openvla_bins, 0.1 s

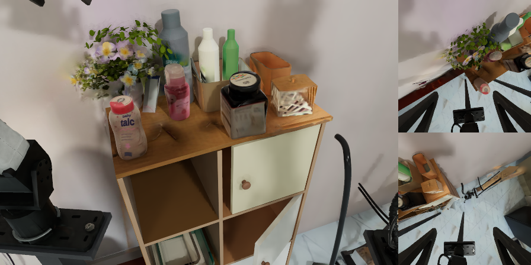R 407 -225 410, 10 44 89, 99 3 -13, 94. L -247 -243 505, 17 43 89, 97 7 -22, 94. Camera 410, -6 -80 -60

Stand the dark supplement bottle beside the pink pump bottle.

128 128 128 128 128 128 255 148 133 126 125 134 133 255
